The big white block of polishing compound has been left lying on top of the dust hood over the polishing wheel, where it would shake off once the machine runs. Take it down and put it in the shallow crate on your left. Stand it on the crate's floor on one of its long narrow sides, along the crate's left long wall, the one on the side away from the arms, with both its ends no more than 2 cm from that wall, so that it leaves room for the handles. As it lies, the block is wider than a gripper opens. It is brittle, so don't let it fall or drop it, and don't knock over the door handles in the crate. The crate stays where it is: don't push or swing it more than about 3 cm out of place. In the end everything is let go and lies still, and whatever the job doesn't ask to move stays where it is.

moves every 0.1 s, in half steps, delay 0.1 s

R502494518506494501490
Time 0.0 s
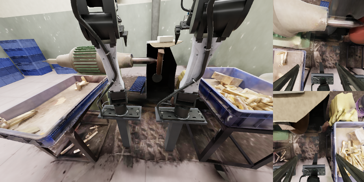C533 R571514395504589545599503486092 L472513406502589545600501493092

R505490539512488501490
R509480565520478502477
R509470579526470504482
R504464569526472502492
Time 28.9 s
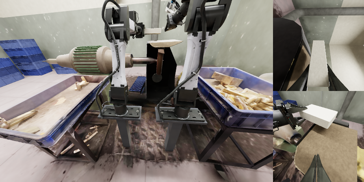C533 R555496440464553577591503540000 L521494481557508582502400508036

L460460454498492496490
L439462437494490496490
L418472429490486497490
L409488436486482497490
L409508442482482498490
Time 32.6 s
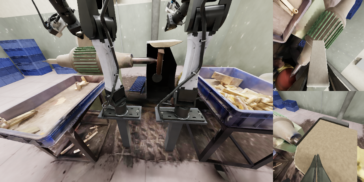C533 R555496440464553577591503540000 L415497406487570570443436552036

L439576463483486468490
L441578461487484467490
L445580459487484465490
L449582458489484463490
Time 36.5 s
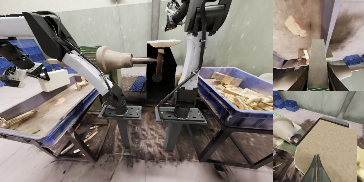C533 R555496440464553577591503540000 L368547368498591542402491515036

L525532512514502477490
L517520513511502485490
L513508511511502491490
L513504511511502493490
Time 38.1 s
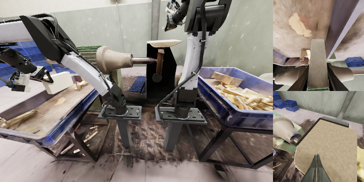C533 R555496440464553577591503540000 L370552368505589544401499514036

L503522512511504491490
L505520510511504491490
L503518512511504493490
L503516512510504495490
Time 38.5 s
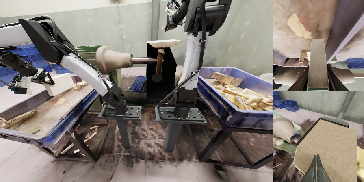C533 R555496440464553577591503540000 L370555368508589545401502514036

L503514512510504495490
L503518512510504495490
L503522512511504493490
L505524512511506493490
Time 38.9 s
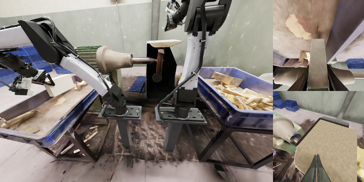C533 R555496440464553577591503540000 L369556369508589545401502514036

L507524511511506491490
L507528511509506491490
L507528511509506493490
L507532509507506493490
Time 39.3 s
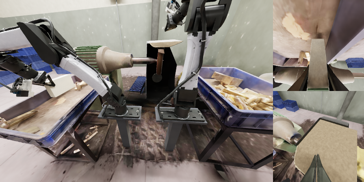C533 R555496440464553577591503540000 L369557369510587548401503514036

L509536509505506492490
L511538507503504492490
L514542505503504490490
L514544503499504490490
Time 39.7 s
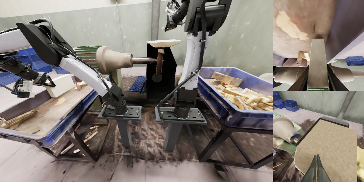C533 R555496440464553577591503540000 L368559370509586551401501514036

L516542499497504492490
L516546499495506492490
L518548496493506491490
L519546494491506491490
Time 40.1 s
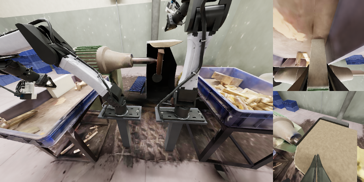C533 R555496440464553577591503540000 L368560371509584553401501514036

L519550494491506491490
L519558494491504489490
L500500500500500500490
hold
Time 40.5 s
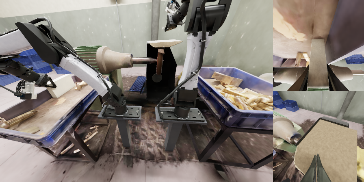C533 R555496440464553577591503540000 L368560371508584553401500514036

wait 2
L500502500500500500523
L500502500500500500523
L500504500500500500519
L505514490492500497500
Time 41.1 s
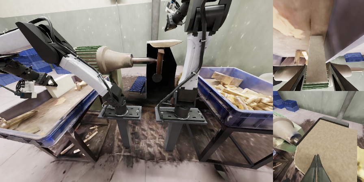C533 R555496440464553577591503540000 L367558373507582557401498514057

L505520486488500497500
L505520484488500497500
L506506482488500501500
L506492480488500505500
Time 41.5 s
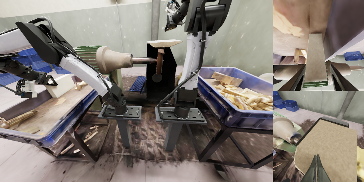C533 R555496440464553577591503540000 L367558373506581558401498514057

L508464475489500511510
L509438469491500517510
L515416461492500525511
L526408456491500529507
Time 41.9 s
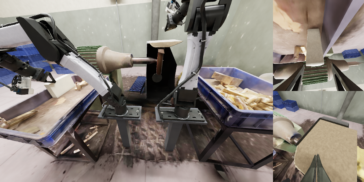C533 R555496440464553577591503540000 L366547371498580559401488512070

L527446462490502519500
L524492472488504505500
L518538479487504493500
L512554481485502489500
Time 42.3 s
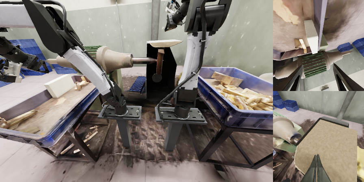C533 R555496440464553577591503540000 L368533369487578561404475512073

L514554481485502487500
L512550481485502489500
L512550481485502489500
L512550481485502489500
L512550481485502489500
L512550481485502489500
